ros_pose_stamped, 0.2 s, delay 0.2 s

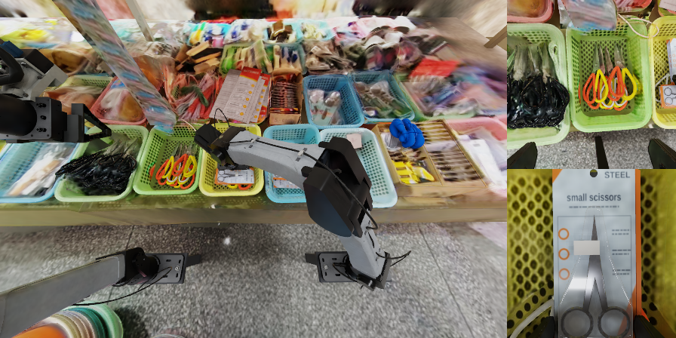R 353 60 62, 42 -1 -91, 1 -100 2, 64. L 277 353 328, 47 -2 -88, -2 -100 2, 92. Camera 54 -11 575, 46 0 -89, -1 -100 -1
right_pose: {position: {x: 0.3526, y: 0.0598, z: 0.0619}, orientation: {x: 0.977, y: 0.009, z: 0.215, w: 0.009}}
right_gripper: {position: 0.0635}
left_pose: {position: {x: 0.2768, y: 0.3525, z: 0.3284}, orientation: {x: 0.971, y: -0.007, z: 0.240, w: 0.010}}
left_gripper: {position: 0.0922}

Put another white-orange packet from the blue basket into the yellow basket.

right_pose: {position: {x: 0.3534, y: 0.0602, z: 0.0628}, orientation: {x: 0.977, y: 0.009, z: 0.212, w: 0.007}}
right_gripper: {position: 0.0763}
left_pose: {position: {x: 0.2769, y: 0.3525, z: 0.3287}, orientation: {x: 0.971, y: -0.007, z: 0.241, w: 0.010}}
